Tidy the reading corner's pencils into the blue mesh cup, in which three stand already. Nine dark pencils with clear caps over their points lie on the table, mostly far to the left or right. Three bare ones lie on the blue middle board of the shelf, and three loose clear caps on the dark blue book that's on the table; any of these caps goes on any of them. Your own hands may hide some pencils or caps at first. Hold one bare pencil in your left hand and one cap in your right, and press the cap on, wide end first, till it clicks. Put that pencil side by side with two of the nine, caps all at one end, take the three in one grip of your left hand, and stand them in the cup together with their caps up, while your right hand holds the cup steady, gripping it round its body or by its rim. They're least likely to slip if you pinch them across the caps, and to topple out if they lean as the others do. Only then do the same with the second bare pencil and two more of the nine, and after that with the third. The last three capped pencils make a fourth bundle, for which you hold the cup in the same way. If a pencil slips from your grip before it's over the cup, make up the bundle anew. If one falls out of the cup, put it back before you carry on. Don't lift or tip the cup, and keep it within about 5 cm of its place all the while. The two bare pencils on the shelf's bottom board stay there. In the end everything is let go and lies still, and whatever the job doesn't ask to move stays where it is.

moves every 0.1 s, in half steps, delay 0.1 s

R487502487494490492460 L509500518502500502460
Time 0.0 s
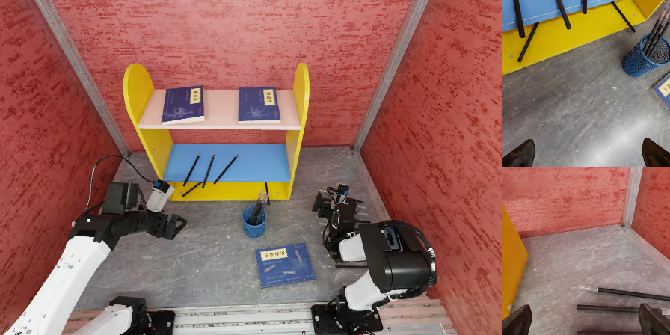C549 R574686380514522597599505485094 L441665342542575551588482456094

R473506477489478483460 L520502535506500502460
R464506466487470477460 L533500562510500503460
R458506466485464475469 L538492582516496503468
R461512472485468477478 L532486580518494503477
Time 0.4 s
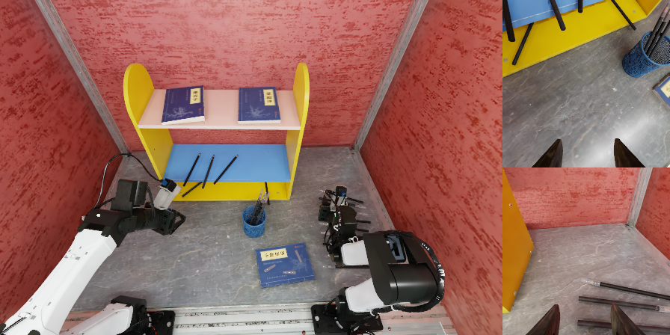C549 R572686377509524597600499490045 L443667344541576549587483454045

R461518470483466477493 L534474588522494501493
R460522466481466475500 L535462596526492501500
R464520468483470477500 L533460592526494499500
R462518468481468477500 L537462592526494499500
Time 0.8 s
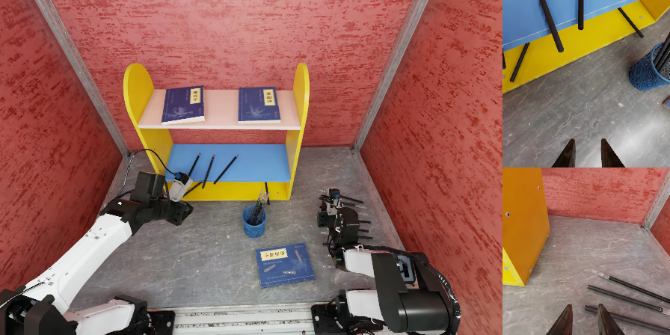C549 R567686373497530595599487507023 L450671355538577552588488453023

R462524466479466477500 L537464596526494501500
R462522468481468479500 L537462590524494499500
R460518468483466479500 L539462592526494499500
R456516466481464477500 L539462594526494499500
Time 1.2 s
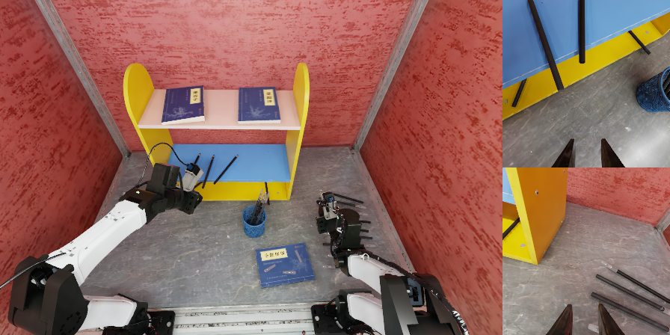C549 R563688368489538592595478521023 L455672366536575556588493453023

R459510472485468479500 L538462586524496499500
R454504470485464477500 L534462582524496499500
R452504467483460475500 L530462576522496499500
R448504461481456471500 L523462559520496497500
